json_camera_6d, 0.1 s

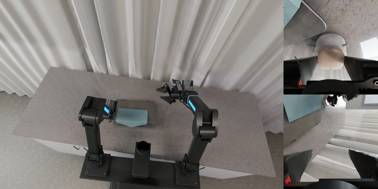R 116 -4 1030, -84 -6 53, -41 -58 -71, 80. L -276 127 1162, -45 2 89, -70 61 -37, 54. Camera 1128, 2 -52 -86
{"right": {"position": [0.116, -0.004, 1.030], "rotation": [-0.350, 0.812, -0.468, -0.406, -0.582, -0.705], "gripper": 0.080}, "left": {"position": [-0.276, 0.127, 1.162], "rotation": [0.547, 0.795, 0.262, -0.703, 0.606, -0.372], "gripper": 0.054}}

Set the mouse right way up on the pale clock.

{"right": {"position": [0.118, -0.005, 1.026], "rotation": [-0.356, 0.818, -0.452, -0.418, -0.572, -0.706], "gripper": 0.080}, "left": {"position": [-0.279, 0.129, 1.161], "rotation": [0.536, 0.801, 0.264, -0.702, 0.598, -0.387], "gripper": 0.080}}
